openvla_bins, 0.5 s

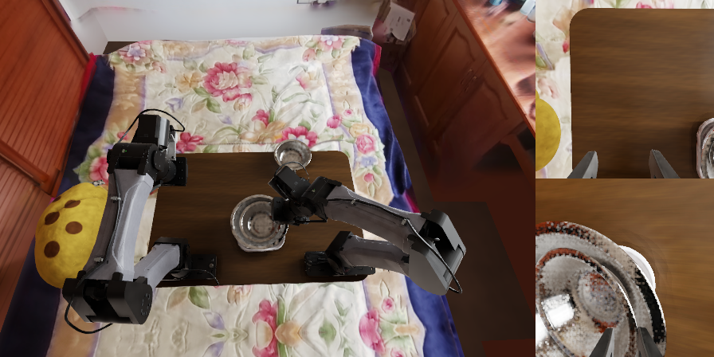R 37 113 866, -32 32 89, 95 13 29, 20. L -247 -7 786, -2 12 99, 100 -2 2, 40. Camera 890, 1 -48 -87

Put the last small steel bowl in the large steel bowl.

158 74 130 121 118 131 54 128 128 128 128 128 128 115
